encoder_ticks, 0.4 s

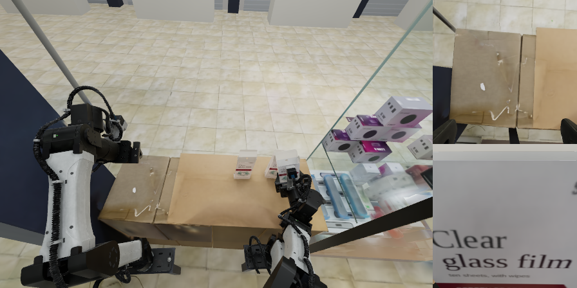R joints -35 48 5 31 -29 -26, 276 -337 150, 98 -10 -18, -3 -94 34, 81. L joints 12 78 98 -83 7 11, 281 279 305, 47 -2 -88, -3 -100 1, 94. Camera -73 -13 803, 62 -3 -78, -3 -100 1
1645,2597,2109,2401,1713,1747,81,2182,2931,3163,1101,2125,2179,94

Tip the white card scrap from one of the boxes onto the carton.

1482,2772,2131,2668,1510,1808,79,2182,2931,3163,1101,2125,2179,94
